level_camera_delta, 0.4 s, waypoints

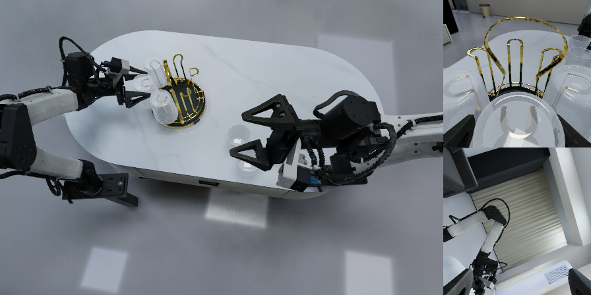R 30 427 178, -96 -25 -13, 20 -93 32, 94. L -253 698 473, 95 23 22, 23 0 -97, 78. Camera 854, -1 94 35, 100 2 0

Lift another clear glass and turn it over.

R500500500500500500501 L487462489499499501499
